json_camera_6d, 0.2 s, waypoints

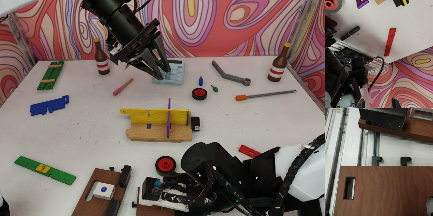R -1 233 459, -71 52 48, -1 -68 73, 91. L -3 -79 453, 61 69 38, 53 -72 45, 26. Camera 495, -3 -74 -68
{"right": {"position": [-0.001, 0.233, 0.459], "rotation": [-0.707, -0.516, -0.484, -0.006, -0.680, 0.734], "gripper": 0.091}, "left": {"position": [-0.003, -0.079, 0.453], "rotation": [-0.585, 0.068, 0.808, 0.532, -0.720, 0.446], "gripper": 0.026}}

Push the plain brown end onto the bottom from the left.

{"right": {"position": [-0.003, 0.233, 0.461], "rotation": [-0.716, -0.514, -0.472, -0.002, -0.675, 0.738], "gripper": 0.092}, "left": {"position": [-0.003, -0.079, 0.453], "rotation": [-0.585, 0.068, 0.808, 0.532, -0.720, 0.446], "gripper": 0.026}}
